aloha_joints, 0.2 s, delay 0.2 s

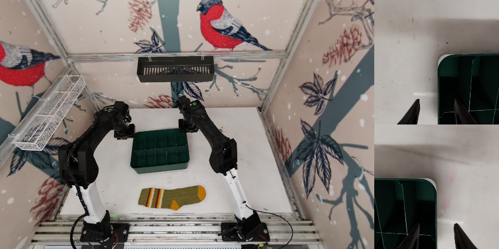R joints 29 141 146 -81 2 24, 463 -57 129, 23 10 -97, 9 -99 -8, 45. L joints -6 112 99 -61 1 -12, 432 254 125, 25 -4 -97, 9 -99 7, 44. Camera -124 -67 888, 64 1 -77, 0 -100 -2
[-0.110, 1.959, 1.722, -1.072, 0.017, -0.214, 0.47, 0.504, 2.462, 2.549, -1.405, 0.034, 0.414, 0.48]

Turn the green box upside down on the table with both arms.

[-0.112, 1.993, 1.733, -1.081, 0.025, -0.220, 0.41, 0.503, 2.498, 2.570, -1.414, 0.021, 0.413, 0.40]
